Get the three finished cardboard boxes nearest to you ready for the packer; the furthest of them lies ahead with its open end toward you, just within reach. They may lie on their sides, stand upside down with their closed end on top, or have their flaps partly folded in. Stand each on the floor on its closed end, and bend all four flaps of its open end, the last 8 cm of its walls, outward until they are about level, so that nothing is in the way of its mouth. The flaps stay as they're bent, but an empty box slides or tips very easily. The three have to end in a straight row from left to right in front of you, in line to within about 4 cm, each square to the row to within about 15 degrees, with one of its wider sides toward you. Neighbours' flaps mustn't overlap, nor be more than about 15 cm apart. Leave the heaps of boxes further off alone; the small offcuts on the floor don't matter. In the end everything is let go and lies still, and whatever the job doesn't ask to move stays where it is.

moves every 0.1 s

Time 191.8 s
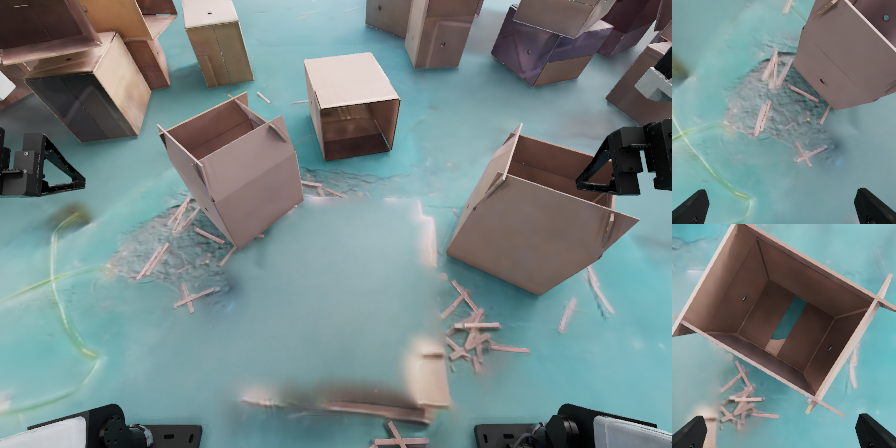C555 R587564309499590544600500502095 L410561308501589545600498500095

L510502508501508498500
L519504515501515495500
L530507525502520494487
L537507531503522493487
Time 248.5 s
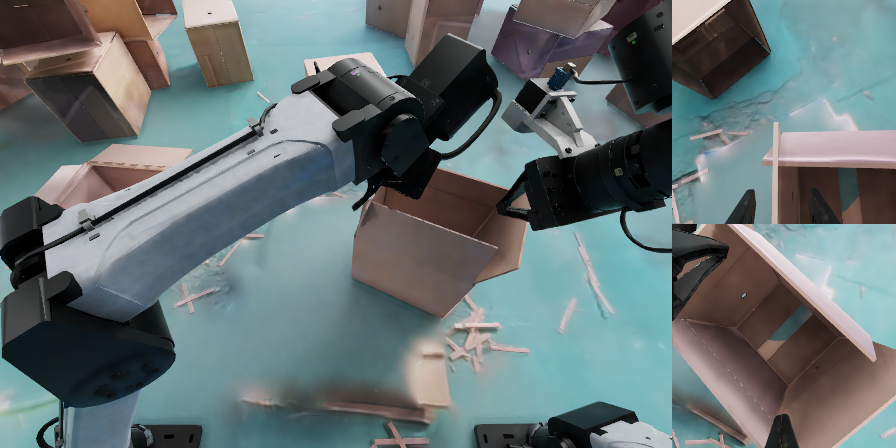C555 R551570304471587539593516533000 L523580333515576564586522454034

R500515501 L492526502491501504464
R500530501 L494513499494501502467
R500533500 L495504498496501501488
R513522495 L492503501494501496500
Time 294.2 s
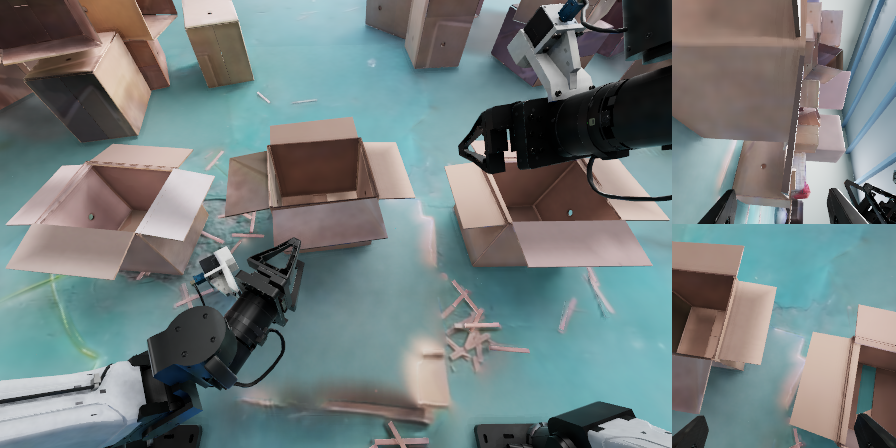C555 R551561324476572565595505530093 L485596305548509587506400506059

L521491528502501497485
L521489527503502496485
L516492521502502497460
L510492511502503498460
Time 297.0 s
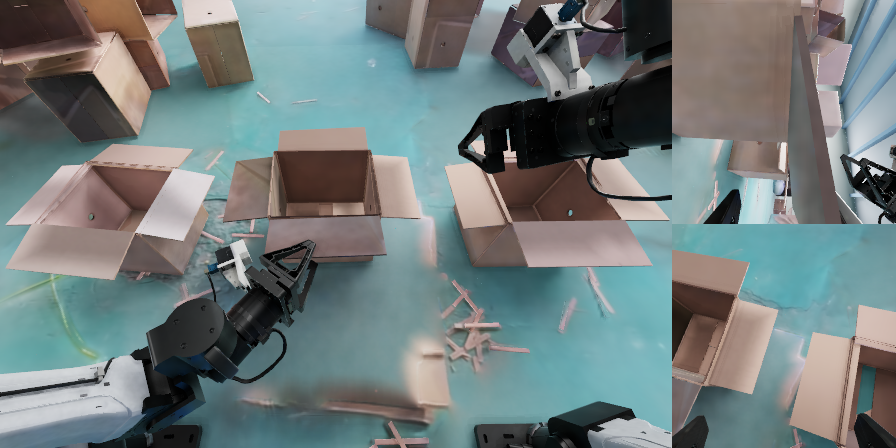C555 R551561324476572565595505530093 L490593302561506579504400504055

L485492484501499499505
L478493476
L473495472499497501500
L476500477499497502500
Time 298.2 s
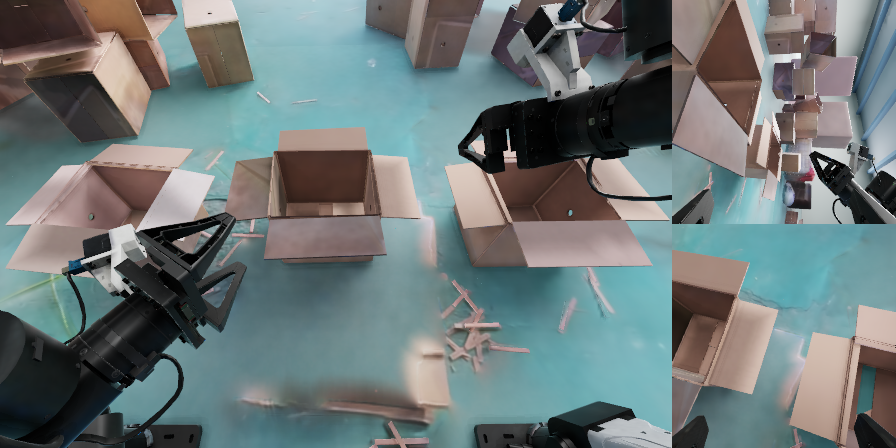C555 R551561324476572565595505530093 L470564290551518584519402509091

L455497511487490536506
L457499511487492535500
L469505504489495526500
L480511497492499518500
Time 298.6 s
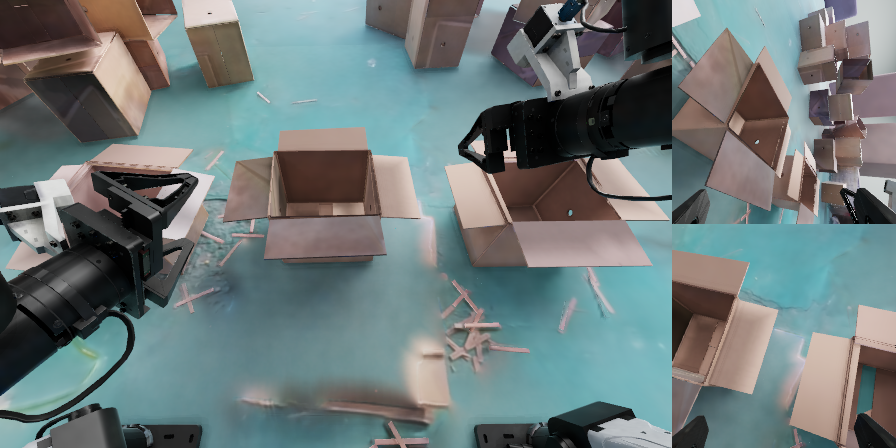C555 R551561324476572565595505530093 L460559296534537586541411521094

L490515493494501511500
L493510494496501507500
L494504496498500504500
L494502497499500503500
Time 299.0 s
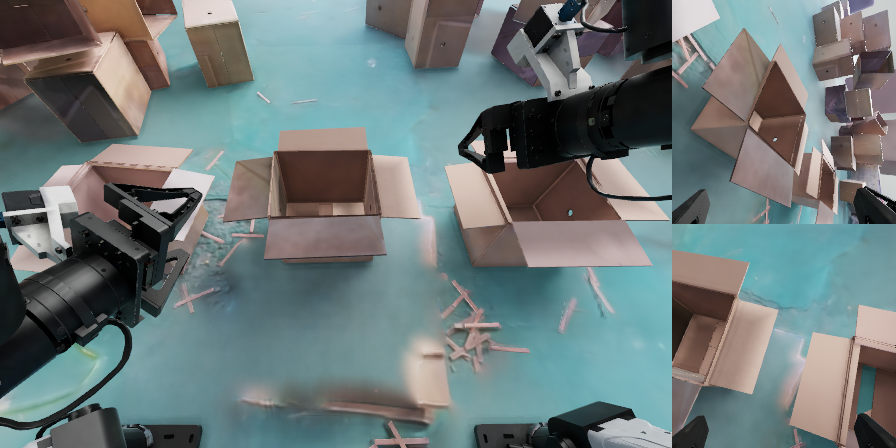C555 R551561324476572565595505530093 L459563294533543584548415524094

L496499498
L497497499
L498496500
L498496500
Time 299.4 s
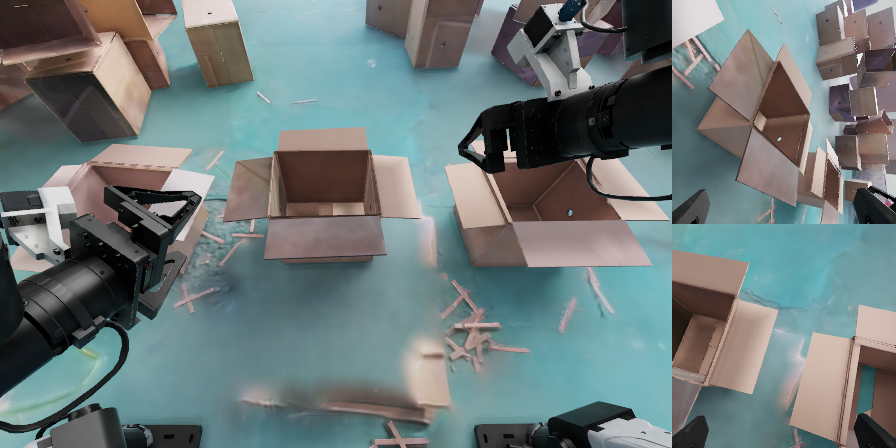C555 R551561324476572565595505530093 L458563294532544584549417525094

L499498500
hold
hold
hold
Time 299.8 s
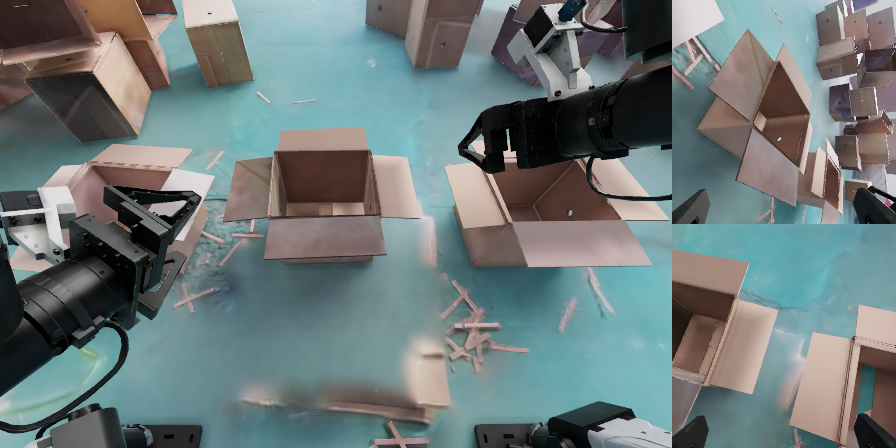C555 R551561324476572565595505530093 L458563294532544584549417525094

hold
hold
hold
hold
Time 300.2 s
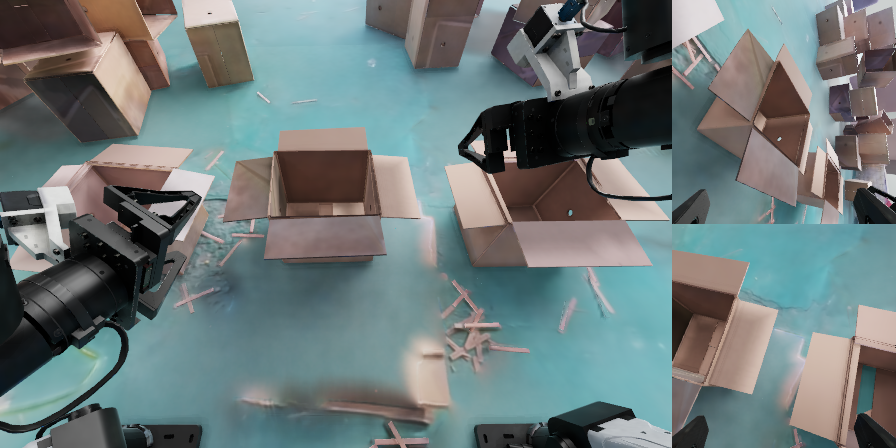C555 R551561324476572565595505530093 L458563294532544584549417525094

hold
hold
hold
hold
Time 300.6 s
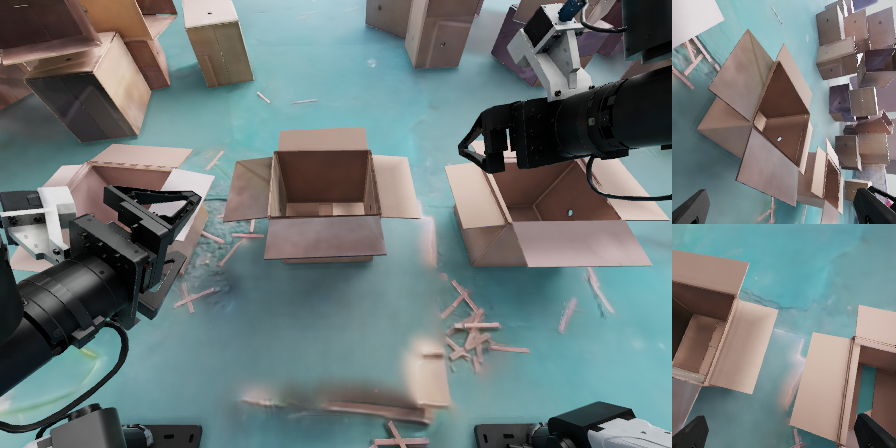C555 R551561324476572565595505530093 L458563294532544584549417525094

done
